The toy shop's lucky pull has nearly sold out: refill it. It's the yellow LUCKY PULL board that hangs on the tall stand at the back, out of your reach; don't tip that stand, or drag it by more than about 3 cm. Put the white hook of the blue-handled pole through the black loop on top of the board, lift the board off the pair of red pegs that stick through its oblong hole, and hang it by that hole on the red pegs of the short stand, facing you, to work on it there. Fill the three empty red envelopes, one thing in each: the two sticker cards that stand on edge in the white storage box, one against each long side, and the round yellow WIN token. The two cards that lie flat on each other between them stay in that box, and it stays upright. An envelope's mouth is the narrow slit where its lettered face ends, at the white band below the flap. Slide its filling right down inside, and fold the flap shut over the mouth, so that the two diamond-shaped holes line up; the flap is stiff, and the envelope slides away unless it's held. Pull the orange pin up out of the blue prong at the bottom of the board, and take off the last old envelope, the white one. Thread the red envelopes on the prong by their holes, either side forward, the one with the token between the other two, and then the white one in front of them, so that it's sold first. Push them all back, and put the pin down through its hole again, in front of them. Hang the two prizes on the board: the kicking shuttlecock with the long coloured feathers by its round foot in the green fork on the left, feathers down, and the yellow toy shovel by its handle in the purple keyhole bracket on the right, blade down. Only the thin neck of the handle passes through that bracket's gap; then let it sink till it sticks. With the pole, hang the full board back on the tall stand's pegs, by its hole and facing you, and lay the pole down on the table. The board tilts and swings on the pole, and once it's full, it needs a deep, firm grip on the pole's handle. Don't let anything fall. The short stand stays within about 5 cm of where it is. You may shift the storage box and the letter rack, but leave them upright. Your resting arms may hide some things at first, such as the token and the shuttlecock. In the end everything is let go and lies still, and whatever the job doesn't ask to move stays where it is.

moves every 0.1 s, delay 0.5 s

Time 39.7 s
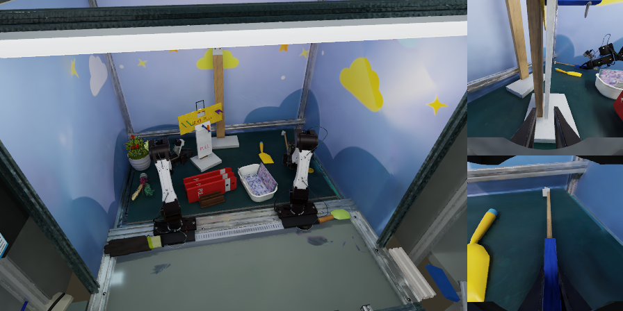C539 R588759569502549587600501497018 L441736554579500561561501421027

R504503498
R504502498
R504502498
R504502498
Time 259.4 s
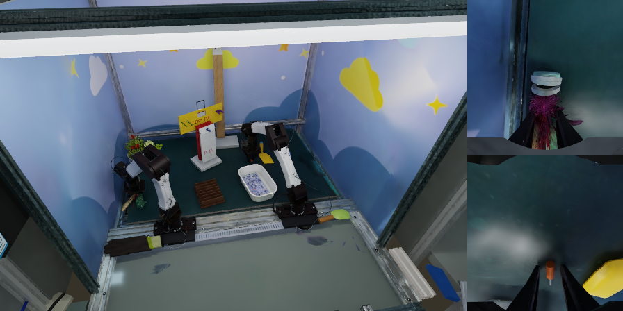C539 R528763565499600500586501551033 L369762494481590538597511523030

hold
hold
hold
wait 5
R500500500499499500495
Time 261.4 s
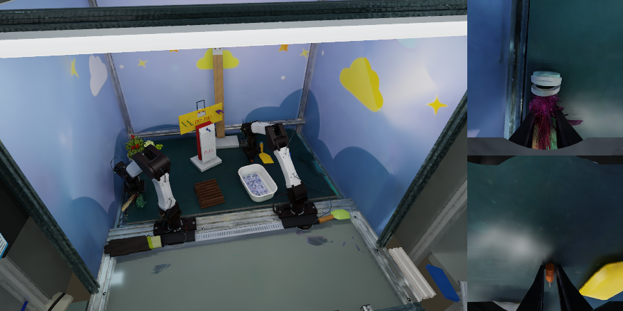C539 R528763567499600501585501552018 L369762494481590538597511523030

R501501499500500500495
R501501499500500500506
hold
hold
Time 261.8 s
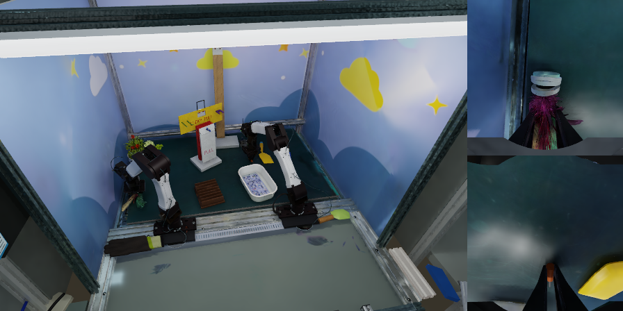C539 R528763566499600500585501552011 L369762494481590538597511523030

hold
hold
hold
hold
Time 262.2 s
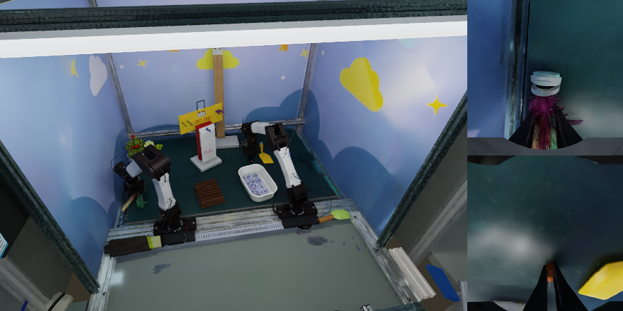C539 R528763566499600500585501552011 L369762494481590538597511523029

hold
hold
hold
R501487493497500499500
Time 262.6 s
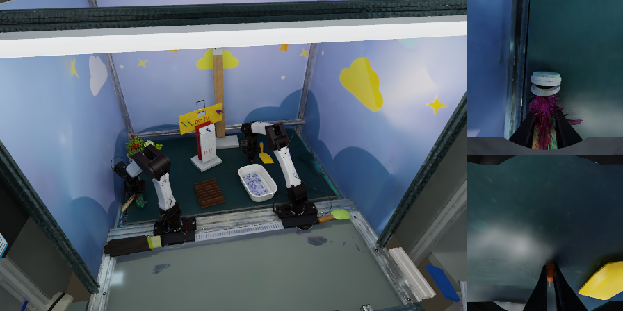C539 R528763566499600501585501552011 L369762494481590538597511523029

R501474486495499499500
R494457495500499503500
R484440512508499508500
R473428516518498515500
R467422510522498519500
R465420501524496521500
R461421501526496522500
R461427503527496523500
R461430504526496524500
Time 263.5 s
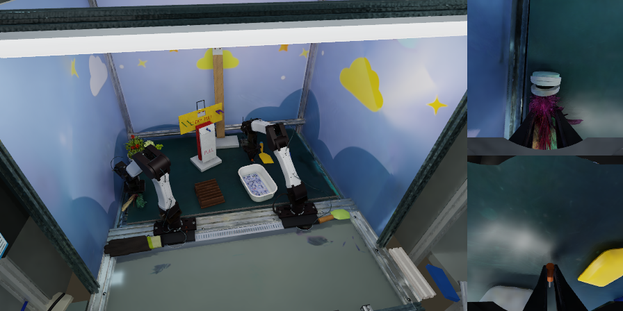C539 R528758564498600497585503552011 L369762494481590538597511523029

R462430505527496524500
R461427506527496525500
R461425504528496526500
R461423504528496527500
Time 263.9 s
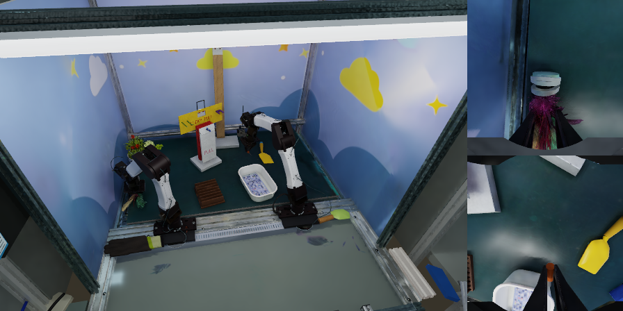C539 R520739561483598513582507557011 L369762494481590538597511523029

R461423503528496527500
R461421503529497528500
R470434506523498523500
R471433505523498523500
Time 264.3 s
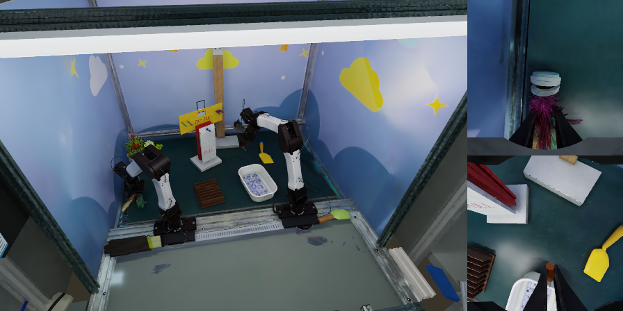C539 R512726557465589529577509563011 L369762494481590538597511523029

R470429504525498525500
R468425500527497526500
R473430501524498523500
R474425503525499524500
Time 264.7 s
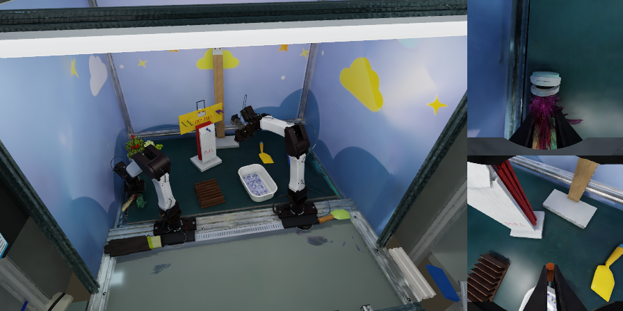C539 R503714554449575542571510569011 L369762494481590538597511523029

R475425502526499526500
R472423498528497528500 L499500500500500500505
R478429499523498524500
R478427500524498525500
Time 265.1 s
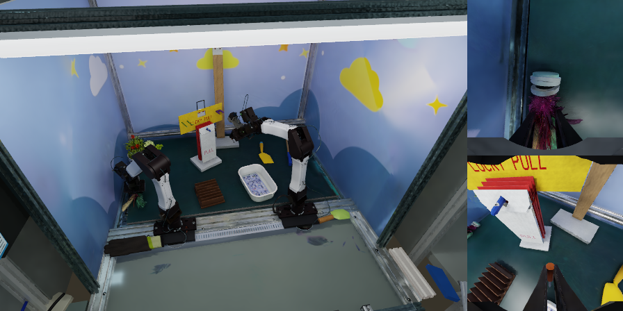C539 R496707552437560549567510574011 L369762494481590538597511523029

R476426499526498526500
R473434496526497525500
R471438495525497525500
R472448502521498522500
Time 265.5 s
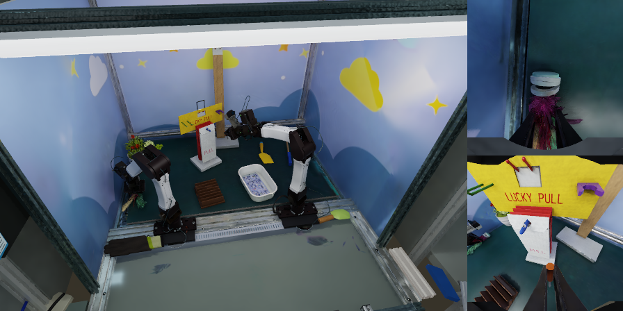C539 R489699550428543554562507578011 L369762494481590538597511523029

R473458507517499518500
R477464512513500514500
R481462513511501513500
R484455512511502513500
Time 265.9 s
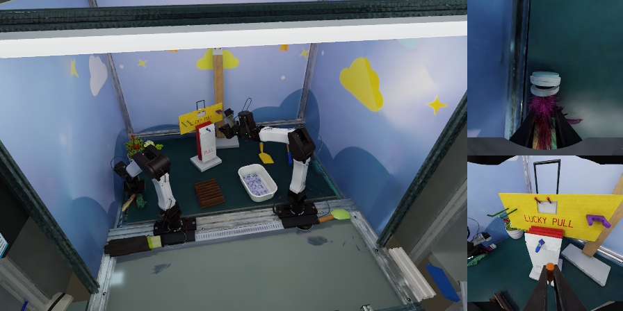C539 R481691548420523555557504582011 L369762494481590538597511523028

R487452510511502513500
R490456508510502512500
R493461508509502510500
R494465508508502510500
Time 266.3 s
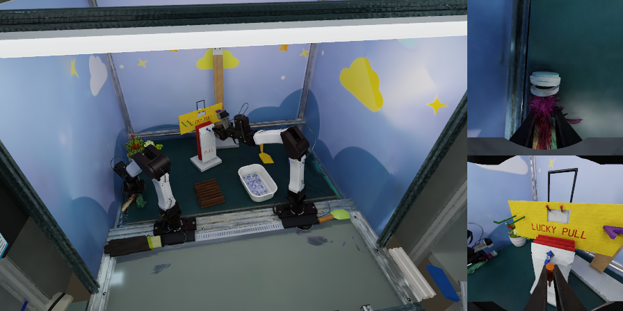C539 R473693550417514553554502584011 L369762494480590539597511523028

R494466508508502509500
R494468508508502509500
R495468507507502508500
R496468506507502508500
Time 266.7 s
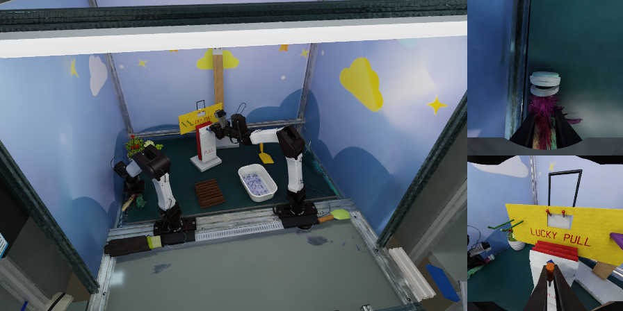C539 R469692552416511554554502584011 L369762494480590539597511523028

R497468505507502508500
R497468504507501508500
R498468504507501508500
R498468504507501508500
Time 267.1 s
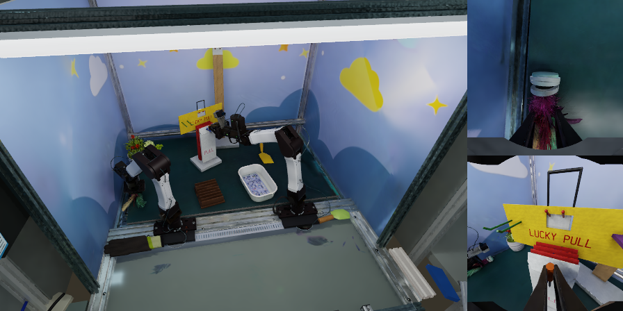C539 R468692553417509554555501584011 L369762494480590539597511523028

R498470503506501508500
R499474502505501506500
R500485501503501504500
R501495500
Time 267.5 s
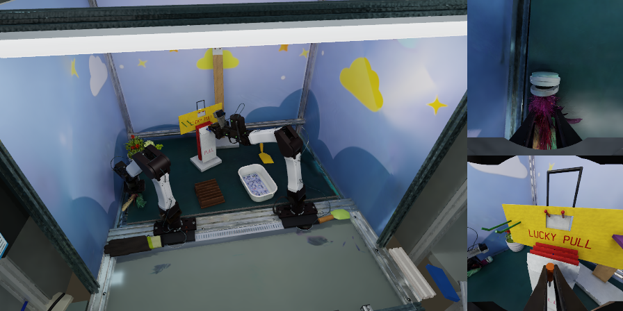C539 R468692554417509555555501584011 L369762494480590539597511523028

hold
R500503499
R500504499
R500503499
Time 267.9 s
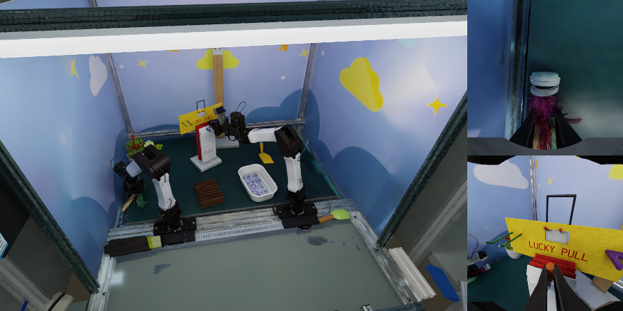C539 R467685555417501555555500583011 L369762494480590539597511523028

R500504499
R500503499
R500503499
R501503499
R501503500
R501503500
R501503500
R501503500
R501503500
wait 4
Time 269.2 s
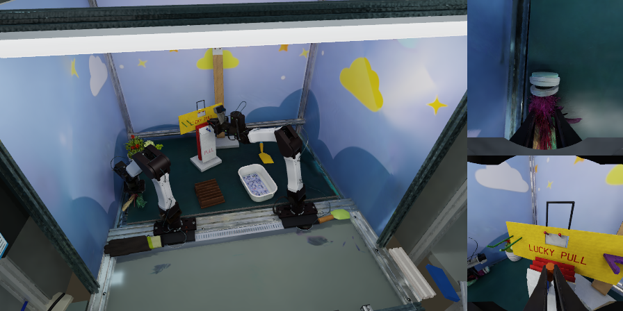C539 R467684555417500556556500583011 L369762494481590539597511523028

R500498500
R500499499
R500500498
R499501497
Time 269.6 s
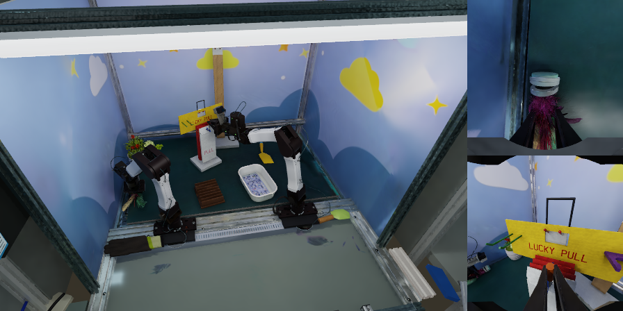C539 R467685555417501556556500583011 L369762494481590539597511523028

R499501496
R499499496
R498498495
R499496496
R499494496
R498493496
R498492495
R498492496
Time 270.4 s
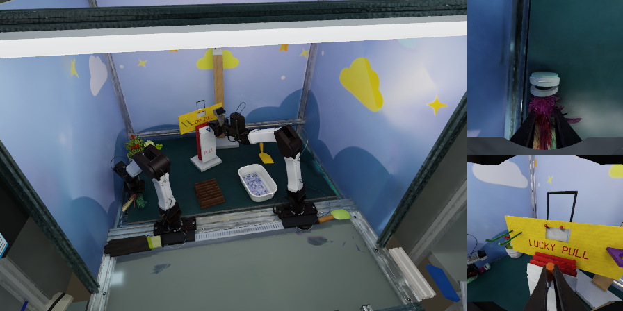C539 R467687555417502556556500583011 L369762494481590539597511523027

R498492496
R499492497
R500493498
R500495498
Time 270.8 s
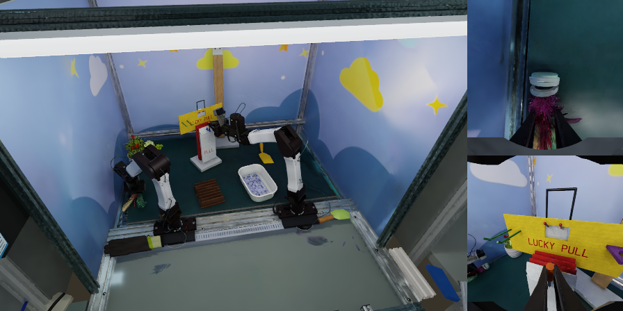C539 R467688555418503557557500582011 L369762494481590539597511523027

R500496499
R501497499 L500500500500500500505
hold
hold
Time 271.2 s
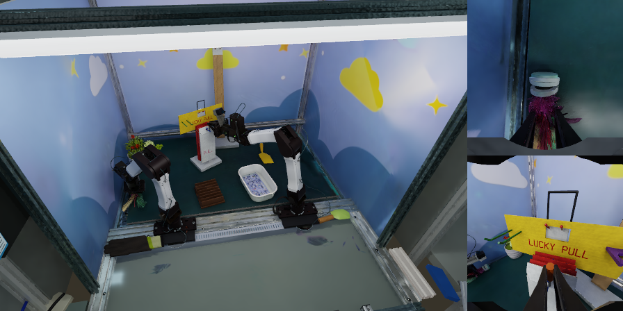C539 R467687554418502557557500582011 L369762494481590539597511523027

hold
R501502501
R501502501
R501502501
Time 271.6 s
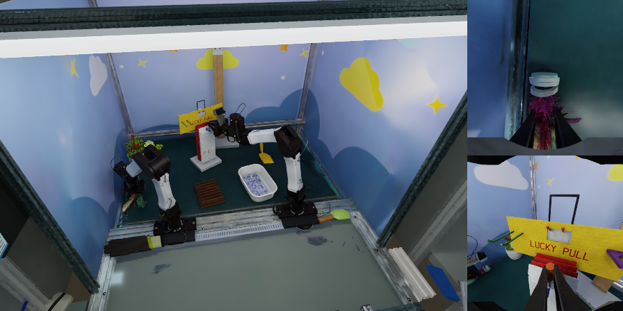C539 R466686554417500556556500583011 L369762494481590539597511523027

R500502501
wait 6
R500500501
R500500501498500501500
R500499501497500502500
R499498501496500502500
R499497501496500502500
R499497501497500502500
R499496501498500502500
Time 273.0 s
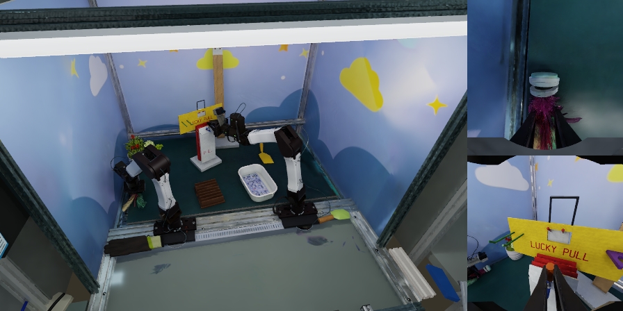C539 R466685553417500556556500583011 L369762494481590539597511523027

R499496501
R499496501
R499496501
R499496501
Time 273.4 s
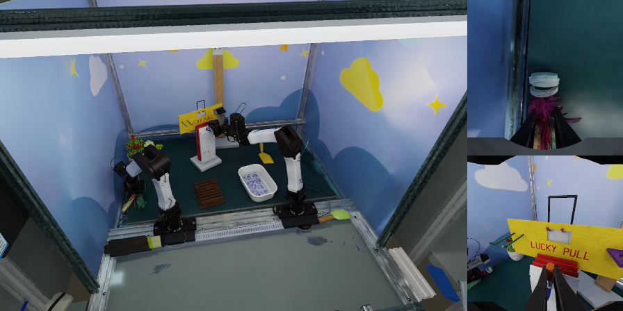C539 R466686553417500556556504583011 L369762494481590539597511523027

R499496501
R499497501
hold
hold
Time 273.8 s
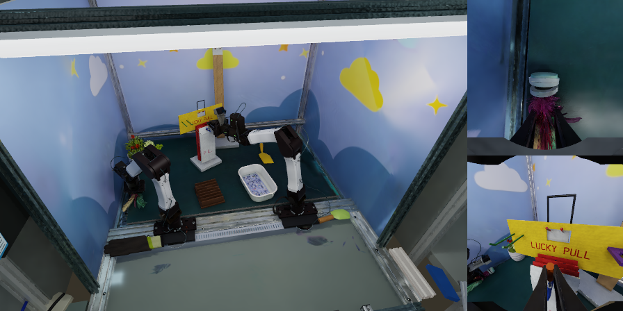C539 R466686553417500556556506583011 L369762494481590539597511523027

R499502500
R500502501
hold
hold
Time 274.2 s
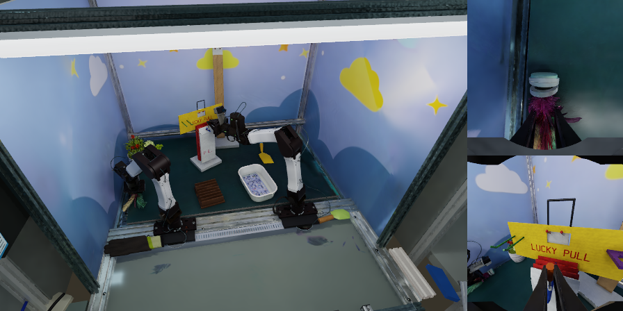C539 R466684553417499556556506583011 L369762494481590539597511523026

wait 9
R500501501
R500503501
R500505501
R500506501
R500508501
R500510501
R500511501
R500513501
R500516501
R500518500501500498500
R500520500502500497500
R499520500503500497500
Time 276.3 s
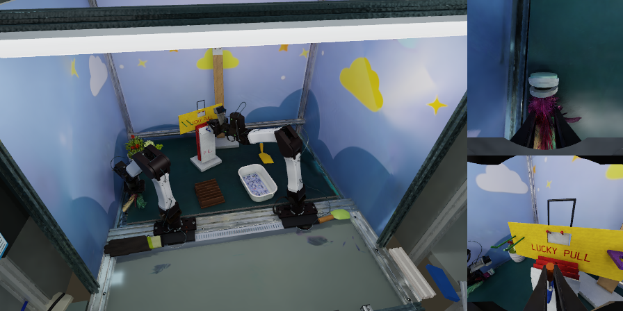C539 R466684553417499556556506583011 L369762494481590539597511523026

R499520499504500496500
R499517499504500496500
R500514500503500497500
R500511500503500498500
